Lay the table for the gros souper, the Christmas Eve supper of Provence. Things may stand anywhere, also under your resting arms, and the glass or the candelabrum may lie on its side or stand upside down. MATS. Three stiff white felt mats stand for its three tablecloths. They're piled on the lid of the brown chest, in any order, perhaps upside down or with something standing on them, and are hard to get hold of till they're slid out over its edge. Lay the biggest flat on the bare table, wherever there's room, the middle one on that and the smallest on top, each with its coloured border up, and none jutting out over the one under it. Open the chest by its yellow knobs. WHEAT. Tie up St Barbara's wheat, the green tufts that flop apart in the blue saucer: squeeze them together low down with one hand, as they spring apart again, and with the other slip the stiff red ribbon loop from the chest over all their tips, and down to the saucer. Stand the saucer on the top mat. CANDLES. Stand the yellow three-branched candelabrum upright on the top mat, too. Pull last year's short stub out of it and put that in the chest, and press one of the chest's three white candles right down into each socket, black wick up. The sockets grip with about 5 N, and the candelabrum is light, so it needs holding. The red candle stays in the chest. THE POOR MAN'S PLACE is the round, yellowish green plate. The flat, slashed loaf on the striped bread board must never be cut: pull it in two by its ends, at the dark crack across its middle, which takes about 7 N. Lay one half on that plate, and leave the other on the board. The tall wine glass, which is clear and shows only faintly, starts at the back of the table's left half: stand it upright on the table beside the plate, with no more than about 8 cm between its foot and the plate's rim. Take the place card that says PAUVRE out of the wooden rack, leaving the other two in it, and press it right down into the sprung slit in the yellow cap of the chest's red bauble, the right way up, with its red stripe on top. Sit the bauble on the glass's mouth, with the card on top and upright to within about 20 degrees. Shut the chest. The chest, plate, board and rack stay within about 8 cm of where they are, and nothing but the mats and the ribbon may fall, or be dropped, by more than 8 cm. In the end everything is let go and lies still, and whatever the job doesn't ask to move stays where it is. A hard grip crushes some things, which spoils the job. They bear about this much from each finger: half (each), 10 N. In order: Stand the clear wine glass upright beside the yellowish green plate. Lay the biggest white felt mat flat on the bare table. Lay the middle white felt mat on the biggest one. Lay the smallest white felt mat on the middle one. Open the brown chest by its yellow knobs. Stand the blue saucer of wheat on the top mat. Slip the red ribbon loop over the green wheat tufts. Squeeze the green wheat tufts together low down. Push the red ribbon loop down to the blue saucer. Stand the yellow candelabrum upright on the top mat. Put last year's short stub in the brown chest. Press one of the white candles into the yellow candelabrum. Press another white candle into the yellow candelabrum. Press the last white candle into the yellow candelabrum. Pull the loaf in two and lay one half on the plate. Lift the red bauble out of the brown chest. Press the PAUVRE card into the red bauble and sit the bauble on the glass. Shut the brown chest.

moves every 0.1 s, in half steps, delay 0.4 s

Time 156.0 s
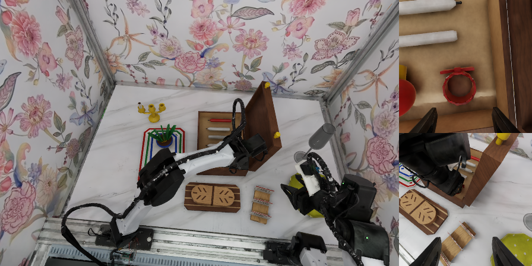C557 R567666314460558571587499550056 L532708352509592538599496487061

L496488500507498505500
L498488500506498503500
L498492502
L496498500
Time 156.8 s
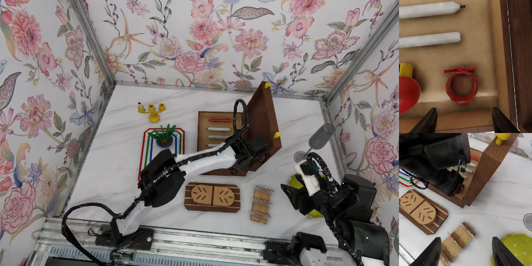C557 R567666314460558571587499550056 L532707352506591542599499488061

L499522510
L500538518
L500554524
L498564526
L497568530
L496554526
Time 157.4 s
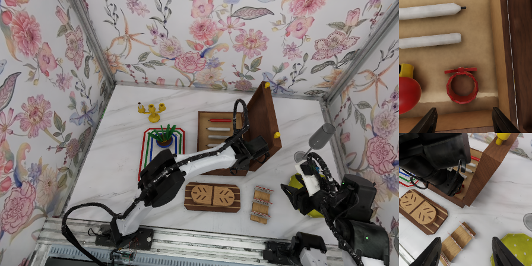C557 R567666314460558571587499550056 L532707352506590542599499488061

L500542520
L499530512
L499524508
L495524507498504502490
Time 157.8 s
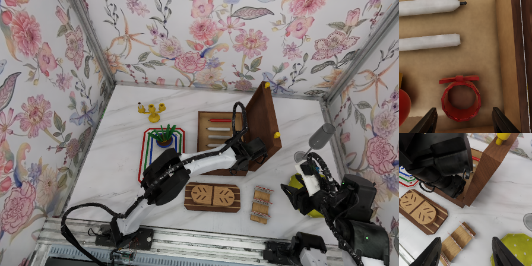C557 R567666314460558571587499550056 L532714355505590543599499489061

L495522507496504504490
L493522507496504504494
L493522507
L494516505
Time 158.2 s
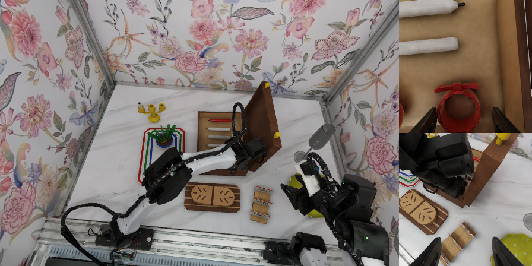C557 R567666314460558571587499550056 L533715356506590543599498489060

L498510502
L502506498498502498485
L502506496498500498485
L500504498498500500492
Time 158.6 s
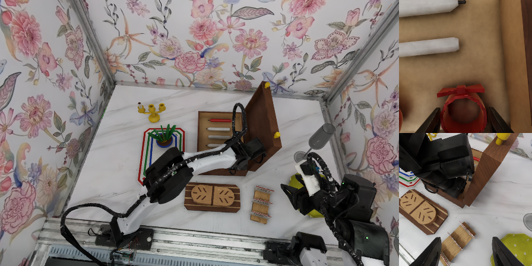C557 R567666314460558571587499550056 L532717357505590543599500488052

L500504498498500500493
L500504498498500500493
R500500500498502502500 L495498494
R500498500496504504500 L493492493496500504490
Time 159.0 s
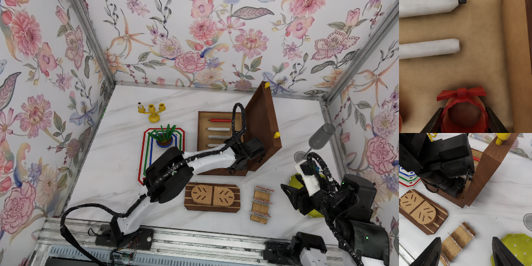C557 R567666314460558571587499550056 L532718357505590543599500487045

R484488499493504509505 L487470493497504506490
R470478501487502515505 L482448496495508509490
R448464507488498519506 L470426505497516508504
R442454519490500523500 L459406516499522508500
R444456523494500521500 L460398522502524504490
R443462535496504520500 L454386526506528501490
R440466544500504522500 L448386525506530501504
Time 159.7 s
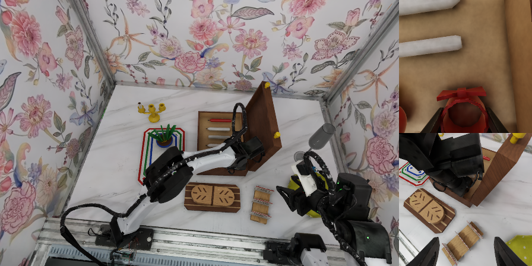C557 R563666313454559566584505554061 L530717357504592540599503485045

R426468547502500522500 L440392524506532503500
R448470543506504520500 L451416517505526506490
R448480547506506518506 L449424513505528506490
R442490549508506517506 L447424511503530506504
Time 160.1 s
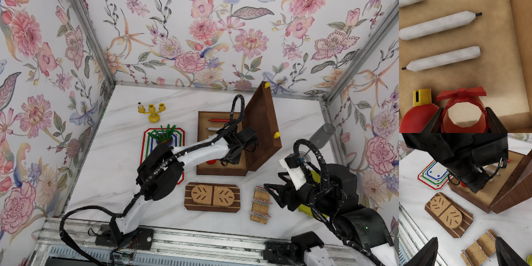C557 R551663314444560557579516560064 L524709361504593538596506474045

R426502551506502518500 L435416514502534504500
R444504543505504516500 L449418513504526502490
R446500549509510515500 L445420509504530500490
R440498552514514517500 L442424505504534500504
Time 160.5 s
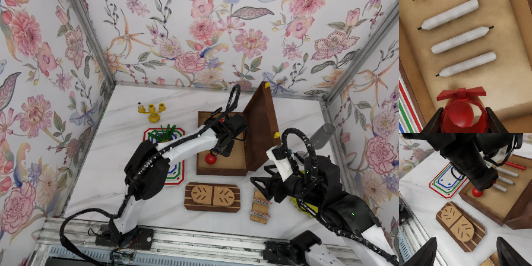C557 R542661318438556555575523562066 L517702364506593537593509464045

R427500553514514519500 L430422506502538500500
R450492545514514517500 L446430507504528500490
R452490547515518515505 L446434503506530497490
R448486545522522516505 L442440499504532496504
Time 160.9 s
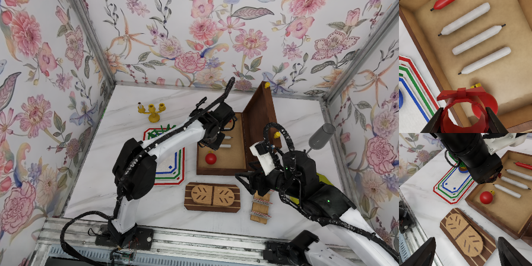C557 R530665323434554552572527563069 L507695368508594534587510451045

R430486545524522518500 L428438501503534494500
R451490539519520514500 L442438505505526493490
R454486542521524514500 L444440503507526493490
R450480543528528516500 L444446499505528491504
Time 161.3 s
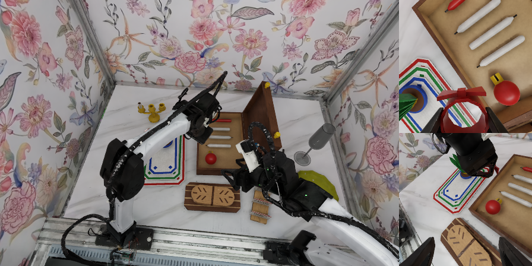C557 R520669328434551555573528562072 L497690371511594532580510440045

R434486542530528515500 L432446498503530492500
R451488537523524514500 L438446502505522491490
R458486546525526514506 L442444501505524489490
R456482550528526516506 L446442501505528488504
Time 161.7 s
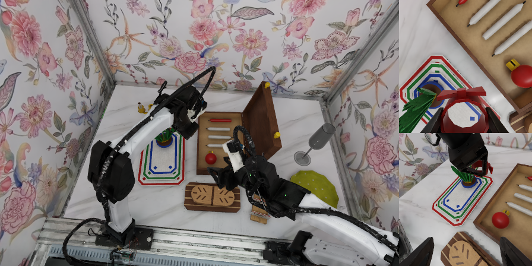C557 R510672331435546561575525561073 L486686373516594529573509432045

R440490552529526513500 L438434506505532486500
R454482542525522514500 L452434506509526489490
R454468550530522515500 L459432512509524489490
R451460559532522517500 L459440512505524489504
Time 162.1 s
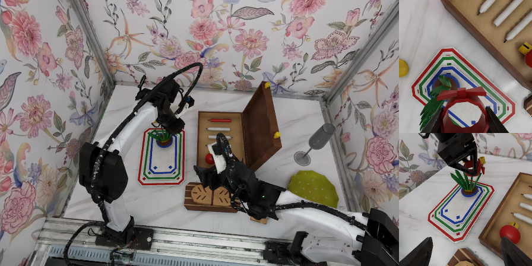C557 R500676335440540569579520558077 L473684376521595525567505426045

R440470566534522515500 L450438521505524488500
R456474548527516512500 L457456514503518490490
R460478548525516510506 L474468500499518492490
R459478552525516510506 L489470493499520492504
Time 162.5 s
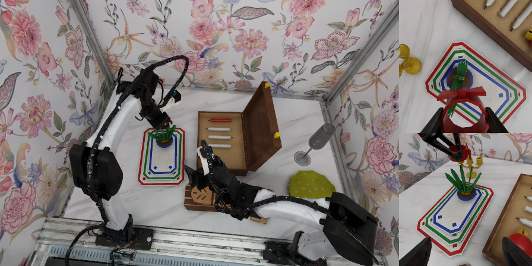C557 R492683339445536575583515554079 L463678379527593524561503421045

R445490561525518510500 L490464499501520490500
R460494548521516506500 L490466499501514490490
R464498547521516506500 L495472494501510492490
R461494552523516508500 L509476489501508494504
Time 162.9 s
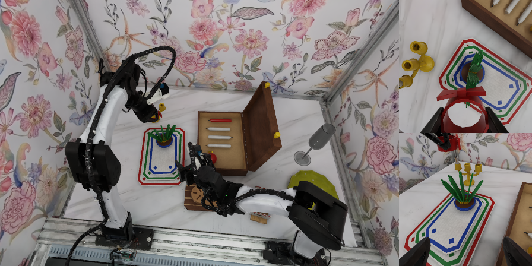C557 R484688346449530581586510550082 L454674383531592523556502417045

R450500563523516508500 L513476491501506494500
R464498549519514506500 L512476495503504494490
R471502551518516504506 L512476495503504494490
R472496549519516506506 L510480495504502496504
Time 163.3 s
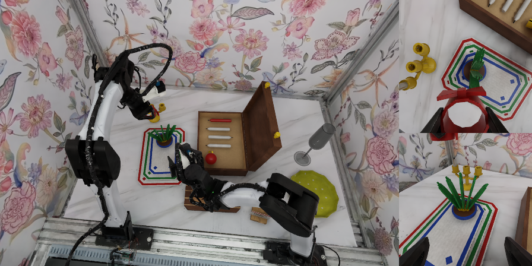C557 R477694353453525585588506547084 L451672384534592521552500414045

R469500553519514508500 L506486495
R478504544517514507500 L504488498502500500490
R490502539512512505500 L502490498
R497496536513512507500 L502490500502500500504
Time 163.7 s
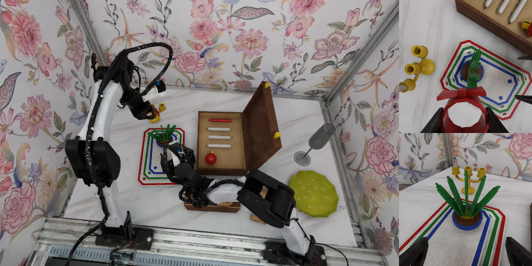C557 R470699359456522587589502545086 L452671383535591520550500413045

R501490534511512507500 L500496498
R503492530511512507500 L500496500502500500490
R503492528509510507500
R504492526509510507500 L500496500502500500504
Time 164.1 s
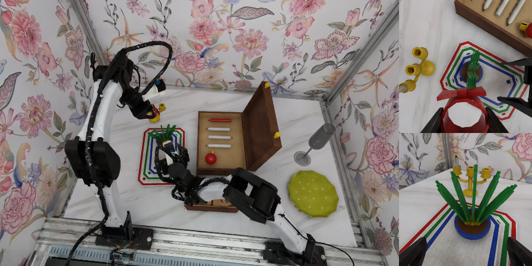C557 R463705364458517589590500543089 L452670383536591520550499413045

R506492524509510507500
R506494524509510507500 L500496500502500500490
R508492523507510505500
R510488521507508505500 L500498500502500500504
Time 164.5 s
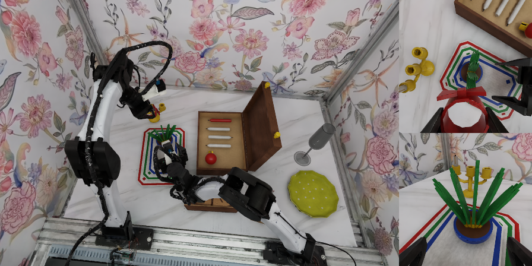C557 R462707366459515590591499542089 L452670383536591520550499413045

R510482519507508507500
R510482519507508507500 L500498500502500500490
R510482517507508505500
R507484515507508505500 L500504500498500500504
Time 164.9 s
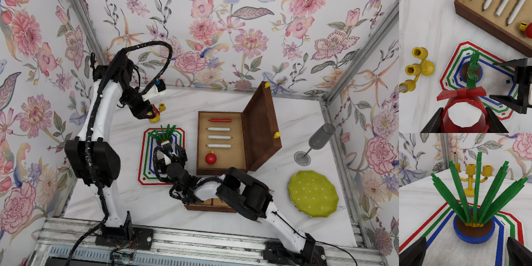C557 R461709367459515590591499541089 L452670383536591520550499413045

R507486515505508506500 L500506500
R507490509502506504500 L500504500498500500490
R504494504 L500506500
L500504500498500500504
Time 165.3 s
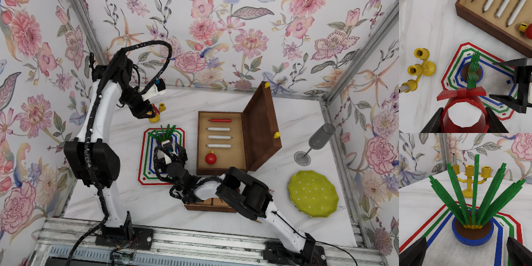C557 R462708367460514590591499541089 L452669383537591522550501413045

L500504500
L500504500498500500490
L500504500
L500504500498500500504
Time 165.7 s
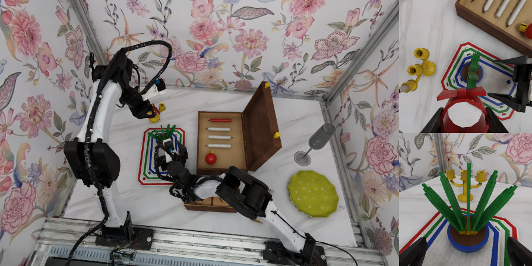C557 R463707369462511592593500538089 L452669383537591522550501413045

L500504500
L500504500498500500490
L500504500
L500504500498500500504
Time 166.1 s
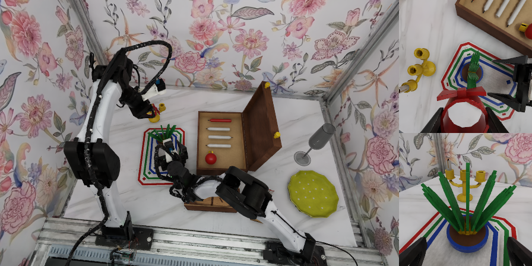C557 R463707369463511592593500537089 L452669383537591522550501413045

L500504500
L498504500498500500490
hold
L500504502500500500504
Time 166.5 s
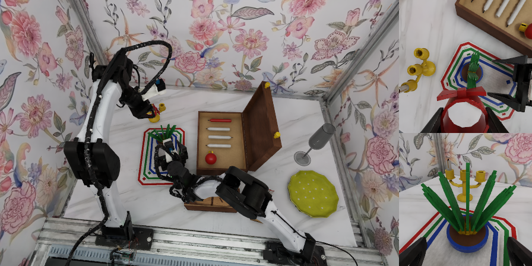C557 R463707369463511592593500537089 L452669383537591521550500413045

hold
L500500502500500500490
hold
R495506512 L500500502500500500504
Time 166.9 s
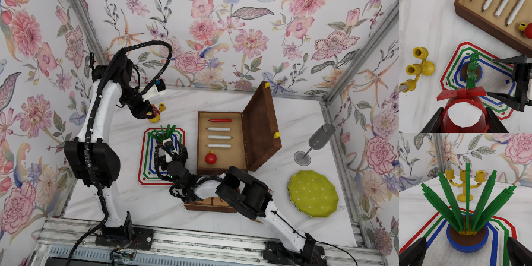C557 R463707369463511592593500537089 L452669383537591521550500413045

R490510527
R484516544 L500498502502500500490
R483534556500500498500
R485546556497500494500 L500498502502500500504
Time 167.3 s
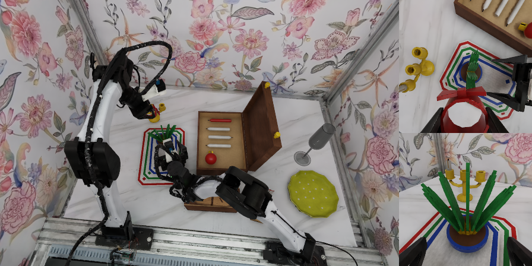C557 R463707369463511592593500537089 L452669383537591520550499413045

R485548552495500492500
R485538535495498492500 L500498502502500500490
R486528525497496494500
R493526513497496494500 L500498500502500500504
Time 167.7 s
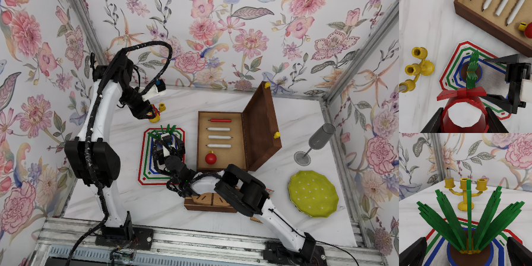C557 R460705376464508593593503536089 L452670383537591520550499413045

R497528506497496494500
R500528504497498492486 L500498498500500500490
R500526504497498494486
R500526504497498494492 L500498498500500500504
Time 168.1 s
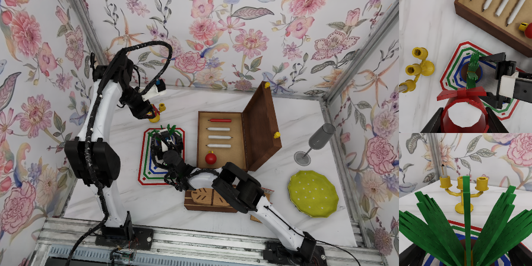C557 R458707382464508593593503536089 L452670383537591520550500413045

R500524504497498494500
R500522504 L500498498500500500490
R502514504
R500504502500500498482 L500498498500500500504
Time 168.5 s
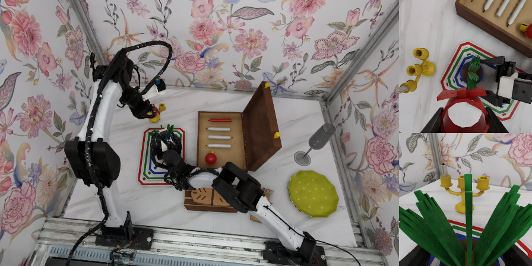C557 R458708382464509593593502536076 L452669383537591521550500413045

R498496500502500500482
R498496500502500502490 L500498498500500500490
hold
L500498498500500500504
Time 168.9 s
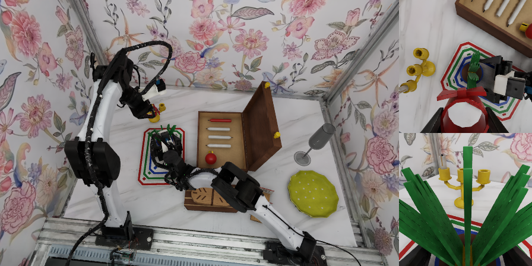C557 R458711382463511592593500537072 L452669383537591521550500413045

hold
R500496498500500502482 L500498498500500500490
R500494498500500502482
R500496498500500502491 L500498498500500500504
